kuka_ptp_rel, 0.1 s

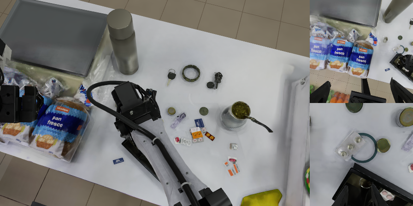R joints 44 122 95 -55 4 39, 326 88 56, 15 5 -99, 8 -100 -4, 34. L joints 28 79 98 -85 7 12, 254 323 309, 42 9 -90, 25 -97 2, 92. Camera 153 -4 782, 35 11 -93, 30 -96 0

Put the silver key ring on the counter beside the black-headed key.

R: PTP_REL {A1 0.27, A2 0.26, A3 0.37, A4 -0.38, A5 -0.10, A6 0.25}
R: GRIP(32.7)
